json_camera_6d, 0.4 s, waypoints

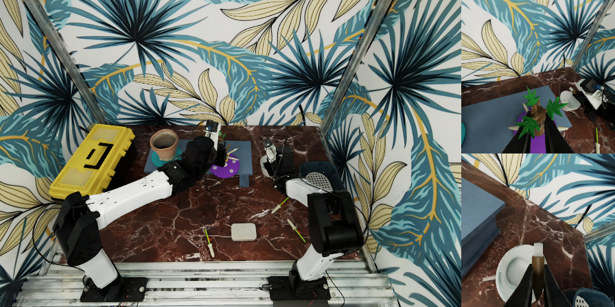R 185 12 959, -2 -37 93, 88 -45 -17, 15. L -35 -37 797, 37 -48 80, 93 24 -29, 16. Camera 882, 2 -62 -78
{"right": {"position": [0.185, 0.012, 0.959], "rotation": [-0.484, -0.809, -0.335, 0.875, -0.454, -0.167], "gripper": 0.015}, "left": {"position": [-0.035, -0.037, 0.797], "rotation": [0.057, -0.845, -0.531, 0.926, 0.244, -0.289], "gripper": 0.016}}

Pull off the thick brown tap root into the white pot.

{"right": {"position": [0.185, 0.012, 0.960], "rotation": [-0.482, -0.810, -0.334, 0.876, -0.454, -0.165], "gripper": 0.000}, "left": {"position": [-0.029, -0.029, 0.817], "rotation": [0.081, -0.861, -0.503, 0.966, 0.192, -0.173], "gripper": 0.000}}
